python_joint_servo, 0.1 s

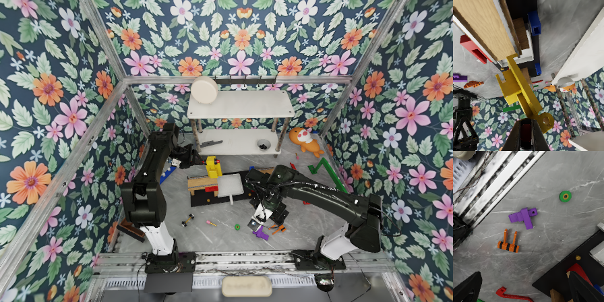R joints 57 90 83 -85 -4 -80, 136 -80 184, -9 1 -100, 68 73 -5, 89. L joints 0 102 94 -71 42 -90, 367 190 220, 13 -66 -74, 98 -2 19, 13. Camera -125 84 908, 63 -1 -78, -2 -100 0
right.servo_j([1.001, 1.562, 1.444, -1.479, -0.075, -1.390])
right.gripper.move(0.089)
left.servo_j([-0.005, 1.774, 1.642, -1.234, 0.733, -1.566])
left.gripper.move(0.013)

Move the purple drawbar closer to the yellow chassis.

right.servo_j([0.959, 1.598, 1.450, -1.446, -0.161, -1.189])
right.gripper.move(0.090)
left.gripper.move(0.000)
